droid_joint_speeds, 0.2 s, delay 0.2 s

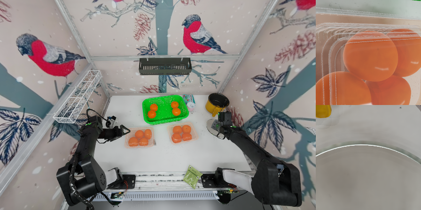R joints -4 73 43 -24 20 24, 320 -387 107, 53 -37 -77, -57 -82 1, 17. L joints 24 77 54 -63 43 13, 255 291 139, 32 -60 -73, 4 -76 65, 93. Camera -50 58 804, 64 0 -77, -1 -100 -1

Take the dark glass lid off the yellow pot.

[0.01, 0.35, -0.30, 0.60, 0.01, 0.00, 0.89, 0.00, 0.00, 0.00, 0.00, 0.00, 0.00, 0.00]
